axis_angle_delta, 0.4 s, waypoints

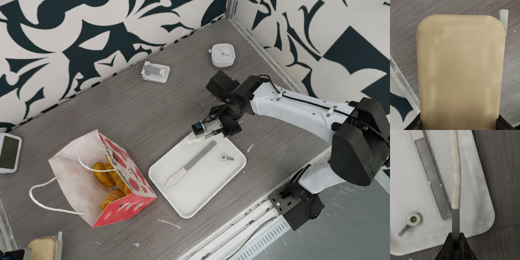R 305 -179 72, 3 34 -94, 99 -16 -2, 8. L 223 450 105, 28 -15 -95, -46 -89 1, 61. Camera 157 0 756, 27 -17 -95, -55 -83 0

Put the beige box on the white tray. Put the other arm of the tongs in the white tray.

right position: 0.8 9.1 0.1; rotation: 0.02 -0.07 1.00 15.8; gripper: 0.2
left position: -5.3 -5.2 1.3; rotation: -0.10 -0.07 -0.99 14.3; gripper: 5.6
